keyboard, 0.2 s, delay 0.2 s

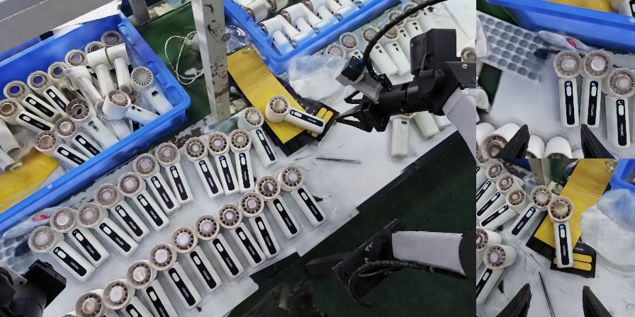R 231 584 340, -57 77 27, 47 4 88, 53. L -387 616 -6, -44 82 36, 64 1 77, 54. Camera 761, -1 93 36, 100 1 0

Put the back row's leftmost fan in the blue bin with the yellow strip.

R> d1 f14 w3 x1 L> a2 f15 w5 x1
